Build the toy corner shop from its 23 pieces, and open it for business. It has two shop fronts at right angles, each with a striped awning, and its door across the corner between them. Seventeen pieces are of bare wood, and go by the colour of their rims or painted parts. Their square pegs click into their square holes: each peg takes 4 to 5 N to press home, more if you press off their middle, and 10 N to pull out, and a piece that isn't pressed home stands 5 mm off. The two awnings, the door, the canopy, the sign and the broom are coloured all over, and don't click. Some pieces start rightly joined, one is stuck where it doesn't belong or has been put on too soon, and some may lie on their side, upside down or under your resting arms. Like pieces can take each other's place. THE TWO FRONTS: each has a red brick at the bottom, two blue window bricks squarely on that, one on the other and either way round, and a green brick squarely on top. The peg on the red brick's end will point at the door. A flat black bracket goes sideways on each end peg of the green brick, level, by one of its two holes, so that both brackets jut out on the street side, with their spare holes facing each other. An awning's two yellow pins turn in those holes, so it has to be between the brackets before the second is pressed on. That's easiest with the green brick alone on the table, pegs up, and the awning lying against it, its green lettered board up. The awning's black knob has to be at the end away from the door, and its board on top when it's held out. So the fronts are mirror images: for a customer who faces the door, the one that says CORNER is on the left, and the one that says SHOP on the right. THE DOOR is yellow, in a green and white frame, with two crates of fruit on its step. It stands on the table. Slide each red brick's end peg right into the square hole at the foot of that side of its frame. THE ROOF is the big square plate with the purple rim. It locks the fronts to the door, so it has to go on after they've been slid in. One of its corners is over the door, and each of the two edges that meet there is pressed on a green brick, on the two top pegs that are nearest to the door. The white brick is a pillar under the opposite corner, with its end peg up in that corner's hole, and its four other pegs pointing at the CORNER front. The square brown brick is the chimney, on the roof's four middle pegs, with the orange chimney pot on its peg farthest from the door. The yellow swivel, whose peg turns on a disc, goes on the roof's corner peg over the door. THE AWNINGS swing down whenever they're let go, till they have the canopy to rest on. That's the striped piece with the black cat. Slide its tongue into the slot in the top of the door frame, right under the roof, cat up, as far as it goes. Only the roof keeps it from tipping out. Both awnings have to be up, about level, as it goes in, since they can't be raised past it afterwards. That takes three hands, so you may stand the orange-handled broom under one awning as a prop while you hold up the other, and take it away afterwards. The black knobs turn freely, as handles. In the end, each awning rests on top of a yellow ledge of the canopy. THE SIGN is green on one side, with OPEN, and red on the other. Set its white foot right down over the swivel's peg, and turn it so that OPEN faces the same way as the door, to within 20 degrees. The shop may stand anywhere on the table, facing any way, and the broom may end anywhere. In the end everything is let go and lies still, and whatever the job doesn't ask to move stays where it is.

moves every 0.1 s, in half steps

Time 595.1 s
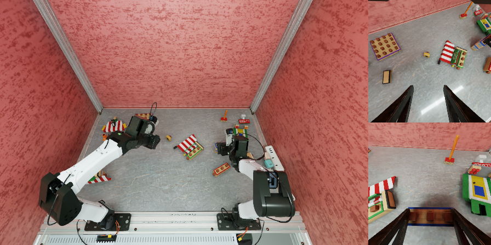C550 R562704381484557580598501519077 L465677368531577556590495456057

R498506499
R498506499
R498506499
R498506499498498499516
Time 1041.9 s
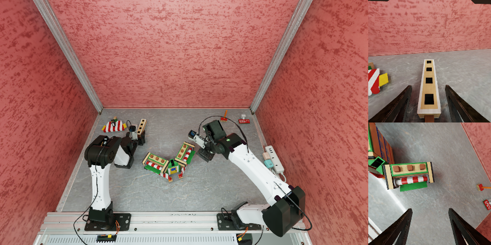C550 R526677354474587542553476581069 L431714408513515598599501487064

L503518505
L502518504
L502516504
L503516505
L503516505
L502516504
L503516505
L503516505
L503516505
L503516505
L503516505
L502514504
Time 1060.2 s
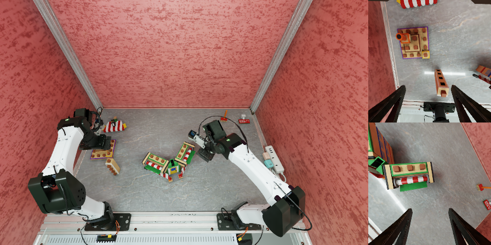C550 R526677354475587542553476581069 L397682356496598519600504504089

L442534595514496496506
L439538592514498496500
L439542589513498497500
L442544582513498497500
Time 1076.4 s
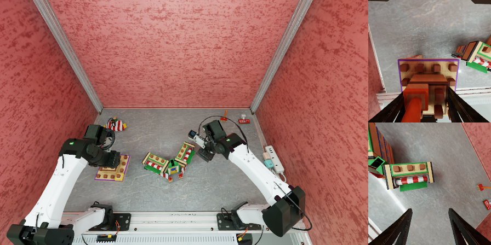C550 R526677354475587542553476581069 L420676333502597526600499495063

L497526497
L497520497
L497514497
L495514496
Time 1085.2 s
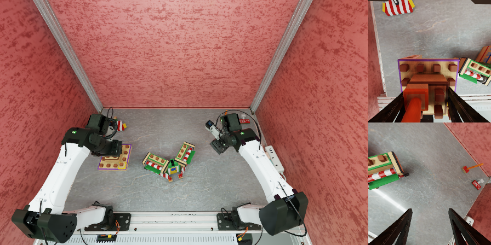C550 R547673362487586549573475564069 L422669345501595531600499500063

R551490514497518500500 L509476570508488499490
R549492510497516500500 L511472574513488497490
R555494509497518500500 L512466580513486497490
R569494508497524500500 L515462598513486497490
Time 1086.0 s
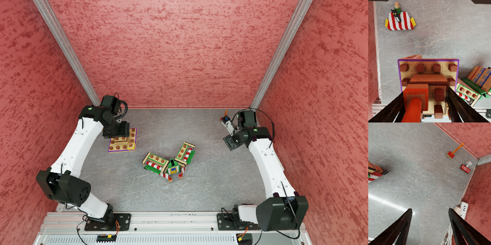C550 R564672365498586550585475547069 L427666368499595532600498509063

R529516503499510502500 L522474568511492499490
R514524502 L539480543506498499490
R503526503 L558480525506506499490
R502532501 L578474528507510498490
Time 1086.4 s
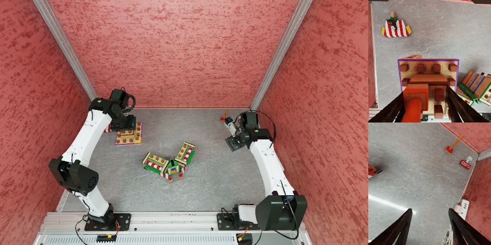C550 R567675365499587549586476545069 L434665375500594533600498507063

R502518504 L586482509507516498490
R501506506 L583486491506518499490
R501496506 L579488477506520499490
R500498503 L551488485506512499490
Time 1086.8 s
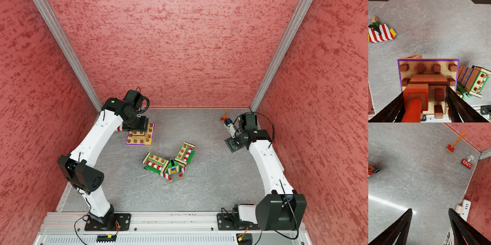C550 R567677365499587549586476545069 L449665373505594533600497494063

L551488483506512499490
L556490479506514499490
L570490472506520499490
L558490478504516498490
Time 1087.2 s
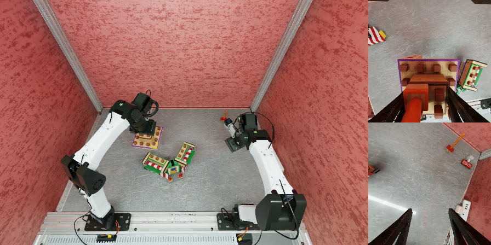C550 R567677365499587549586476545069 L459665369508594532599498484063

L558490478505516497490
L562492479505516497490
R499496502 L573492475505520497490
L562492482505516497490
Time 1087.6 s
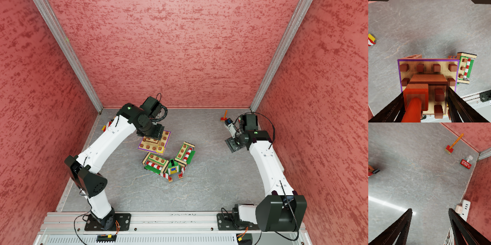C550 R567677365499587550586475544069 L469665363511594531596498473063

L565492484505516497490
L568492487505516497490
L566490490505516497490
L537498474500516500490
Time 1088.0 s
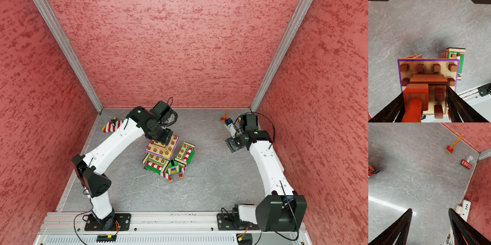C550 R567677365499587550586476544069 L478666359514595529593498463063

L505504465495512506490
L488508467492508506490
L489512470494508508490
L495510475496508505490
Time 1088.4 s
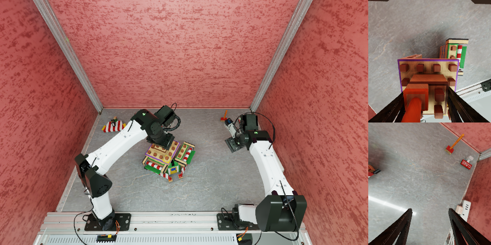C550 R567677365499587550586476544069 L478671355510597523592500460063

L499506479499508502490
L503502481500508500490
L508494491503506497490
L511488499505504494490
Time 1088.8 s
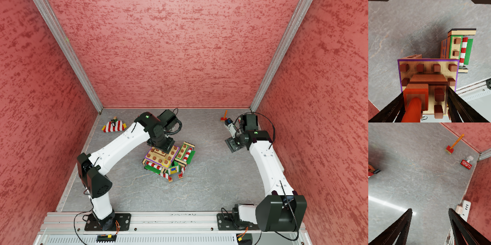C550 R567677365499587550586476545069 L478675352507598519591502458063

L516488503506504492490
L517494504506504492490
L517498504505504494490
L513494503505502494490
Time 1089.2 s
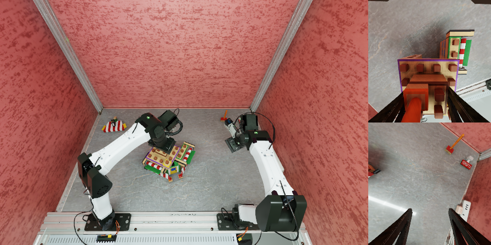C550 R567677365499587550586476545069 L479675353508598520590502457063

L512490505505502494490
L510490503504502495490
L509490502504502495490
L507490501504502495490
L507490501504502495490
L507490501504502495490
L507490501504502495490
L507490501504502495490
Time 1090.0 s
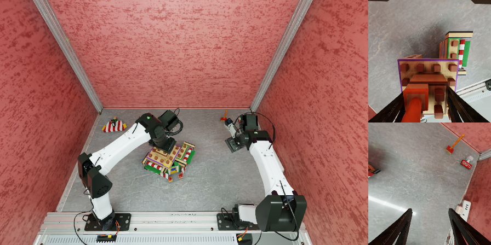C550 R567677365499587550586476545069 L480675353508597521590501457063

L507490501
L504490501
L503492500
L500492500
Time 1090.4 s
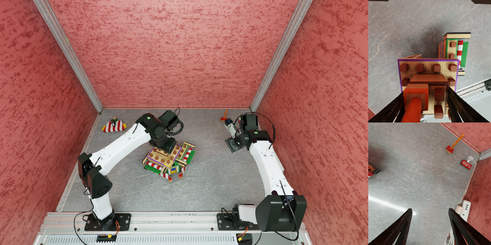C550 R567677365499587550586476545069 L481675353509597521590501457063

L500492500
L500492500
L500492500
L500492500
L500492500
L500492500
L500492500
L500492500
L510498503
L519502505
L525506508
L522506511
L523510514
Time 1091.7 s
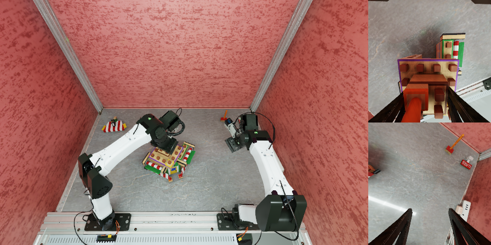C550 R567677365499587550586476545069 L483674353511597522589500455063

L520518517
L523524516499494502490
L521526515499494502490
L517526514499494502490
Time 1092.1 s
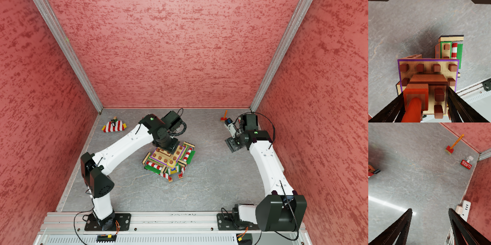C550 R567677365499587550586476545069 L485676353511597522589500455063

L513526513
L510524513
L507526511497494503490
L504526508496496505490
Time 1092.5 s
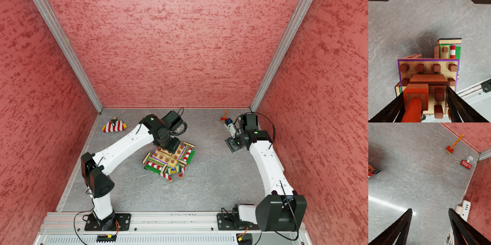C550 R567677365499587550586476545069 L486675354513596524589499455063

L504528508496496505490
L503528505496496505490
L502528507496496505490
L502526507496496505490
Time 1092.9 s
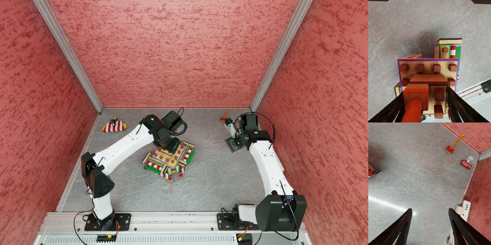C550 R567677365499587550586476545069 L486676354513596524589499455063

L503524505496496505490
L503524505496496505490
L502524507496496505490
L502524507496496505490
L503524505496496505490
L503524505496496505490
L502524507496496505490
L502524507496496505490
L503524505496496505490
L503524505496496505490
L502524507496496505490
L502524507496496505490
L503524505496496505490
L503524505496496505490
L502524507496496505490
L502524507496496505490
L503524505496496505490
L503524505496496505490
L502524507496496505490
L502524507496496505490
L502524507496496505490
L503524505496496505490
L503524505496496505490
L502522507496496505490
L501520506496496505490
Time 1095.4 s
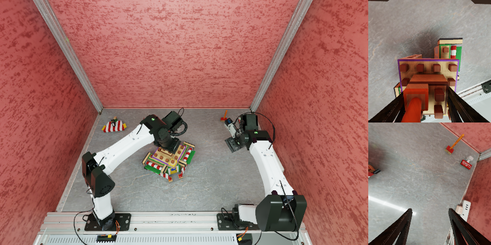C550 R567677365499587550586476545069 L486677354512597523590499455063

L502518504497496503490
L502518504497496503490
L502518504
L502518504497496503490
L502518504496496505490
L500518503496496505490
L500518503496498505490
L500516503
L500516503
L500516503
L500516503
L500516503
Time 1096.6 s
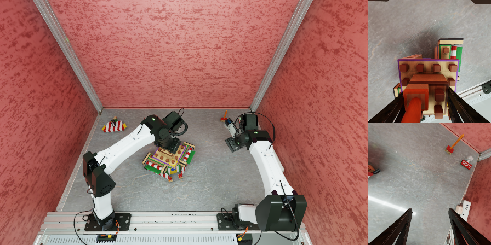C550 R567677365499587550586476545069 L486677354512597523590499456063

L500514503
L499508502
hold
L497496500
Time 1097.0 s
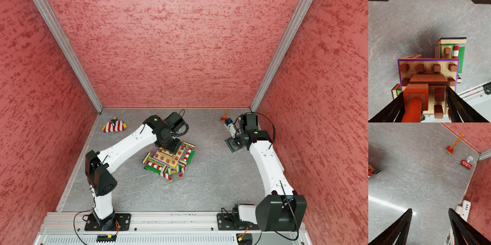C550 R567677365499587550586476545069 L486679355511597521590500456063

L499496502
L499496502
L497496500
L497496500
L499496502
L497496500
L497496500
L497496500
L499496502
L497496500
L497496500
L497496500
L499496502
L497496500
L499496502
L497496500
L499496502
L499496502
L499496502
L499496502
L499496502
L499496502
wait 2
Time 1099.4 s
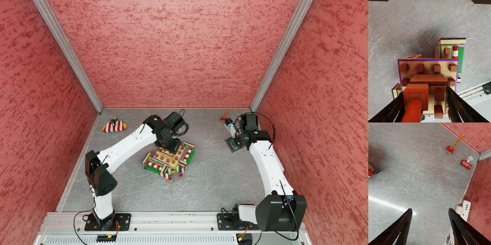C550 R567677365499587550586476545069 L486679355510597522590500457063

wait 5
L499500502500498500490
hold
L499500502
L497502500
L496502502500498500490
hold
hold
hold
hold
L500504500
L498504499
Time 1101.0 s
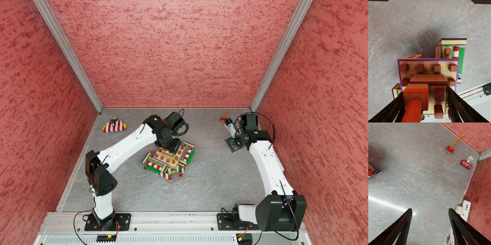C550 R567677365499587550586476545069 L486679355510597522591500458063

L498506499
L498508499
L498508499
L500506500
hold
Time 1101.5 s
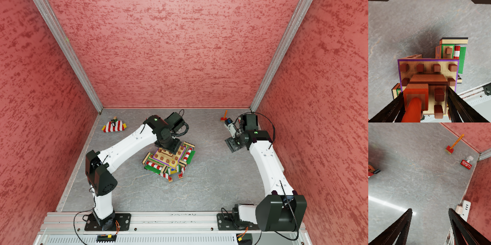C550 R567677365499587550586476545069 L486679355510597521591500458063

hold
hold
hold
hold
hold
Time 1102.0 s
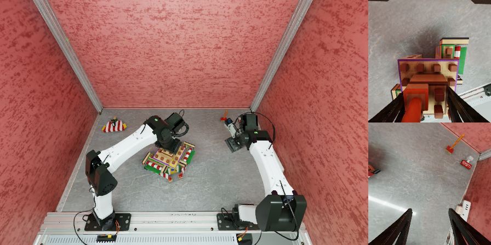C550 R567677365499587550586476545069 L486680355510597521591500458063

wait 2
L498496499
L498496499
L498496499
L498498499
L498500499
L498500499
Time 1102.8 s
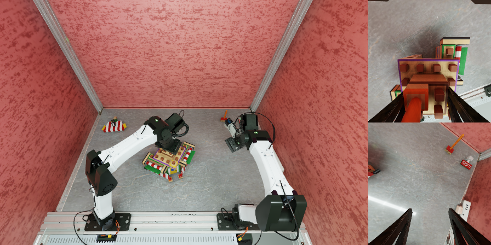C550 R567677365499587550586476545069 L486681355510597521591500458063

hold
L498496499
L498498499
L498500499
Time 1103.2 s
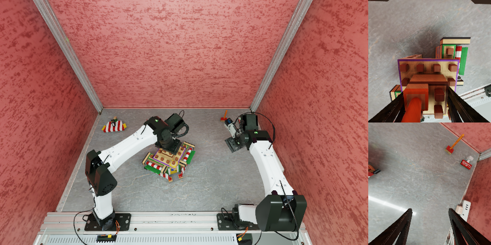C550 R567677365499587550586476545069 L486681355510597521591500458063

L498502499
L498504499
L498504499
L500504500
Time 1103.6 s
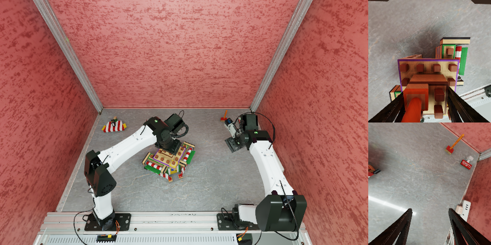C550 R567677365499587550586476545069 L486682355510597522591500458063

L500504500
L500504500
L498504499
L500504500
L500504500
L500504500
L500504500
L500504500
L500504500
L500504500
L498504499
hold
L495522493496502505490
L492538485491502511490
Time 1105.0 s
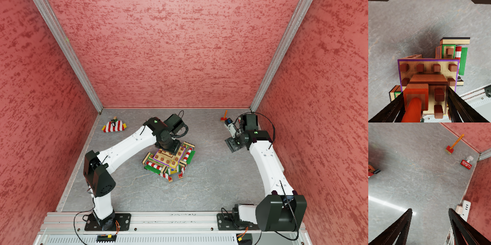C550 R567677365499587550586476545069 L486682355511597523591500458063

L485552480487502515490
L478564476481502520490
L469576472475500526490
L464590465469502531490
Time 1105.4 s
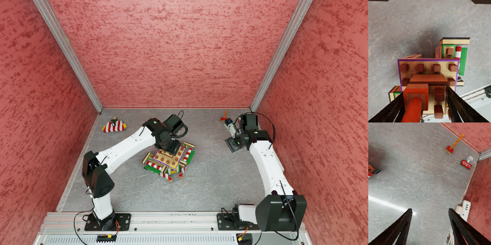C550 R567677365499587550586476545069 L486682355512597523591499458063

L461600460466502534490
L455610454462502539490
L448620447457502545490
L441626440452502548490
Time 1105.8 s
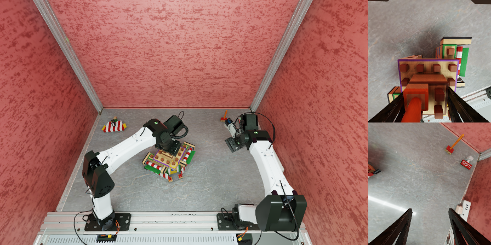C550 R567677365499587550586476545069 L486683355511597523591500458063

L442624439453502547490
L442622441453502547490
L442620441453502547490
L442620441453502547490
L442620441453502547490
L443620440453502547490
L442620441453502547490
L442620441453502547490
L442620441453502547490
L443620440453502547490
L442620441453502547490
L442620441453502547490
L442620441453502547490
L500500500500500500490
hold
L497508497
L495510493
L497508495
L498502499499500502490
L500500500500500500490
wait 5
L500500500500500500528
L500500500500500500528
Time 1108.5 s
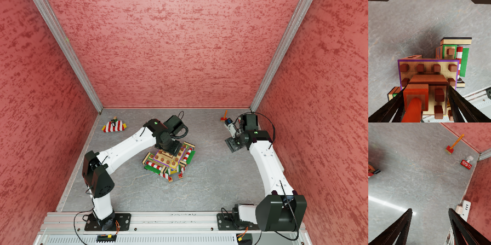C550 R567677365499587550586476545069 L486683355511596524591500458080

L500500500500500500519
hold
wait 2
R501506530506506502500 L495472491
R503512559512512505500 L491444482
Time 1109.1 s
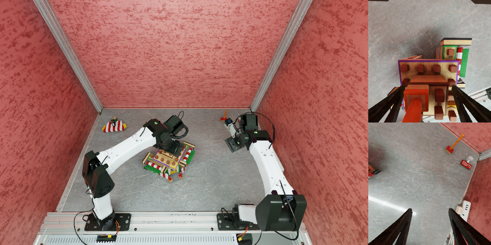C550 R567677366499587550587476544069 L486682355511596524591500458089

R503512565515512504500 L491440482
R504510579520516507489 L479428488501496496500
R506506586526518509489 L465430486502494494500
R506510599528522510494 L455416486503492490500
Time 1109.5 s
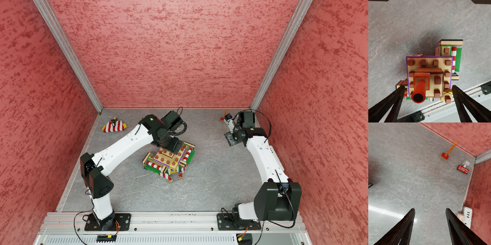C550 R567680377499583556590476537058 L484673354512596526591500458089

R506512578522518508500 L462426489503492490500
R508514577524520509494 L447438495507488485500
R509512583527520512494 L433458496507484482500
R509518596530522514500 L416468498508480478500
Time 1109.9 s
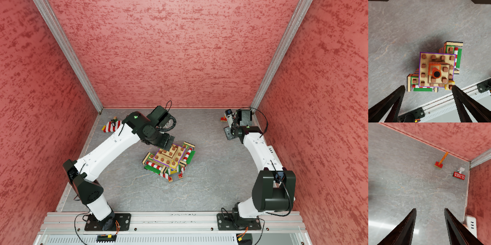C550 R568682389500577564593477527053 L474665353516594531594496465089

R508516572522518511500 L445470504508486481500
R511514571525518510494 L456490503511488481500
R511510574528520513494 L459516502511488481500
R514514587531522516500 L442538498509486479500
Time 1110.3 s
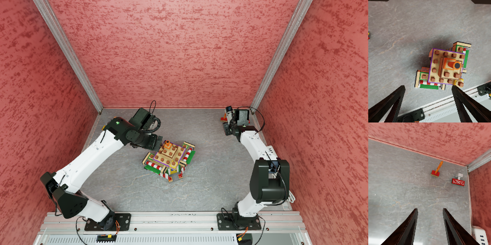C550 R568685399501570571596480518047 L463666352518592536596491474089

R516526594533524517500 L448538506512486479500
R517526595536526519500 L468538510517490480500
R516516581534524518500 L493532512514496483500
R517514582537524521500 L506530515512500486500
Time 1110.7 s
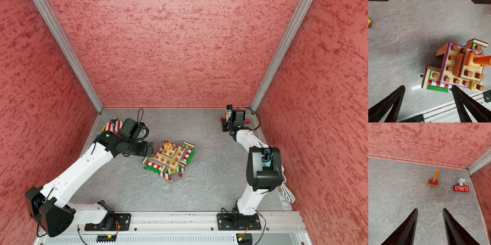C550 R570692411503562579599487507047 L455675350520589540597487481089

R517510582540524520500 L513520519510502488500
R516510571536520519500 L513512516509502489500
R516510562531518516500 L513500513508502491500
R515500554528514513500 L511490512508502491500
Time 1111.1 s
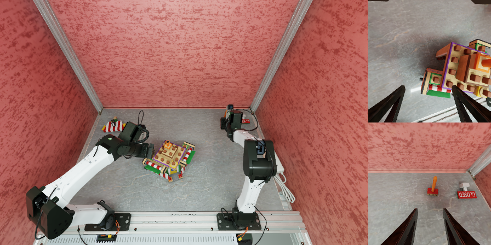C550 R571697421505552585600494498047 L455679351522588542597486480089

R515494551527512512500 L508488509506502492500
R513492547524512509500 L508490506504502493500
R512484541522510508500 L506492505502502494500
R511480537519508505500 L505492504
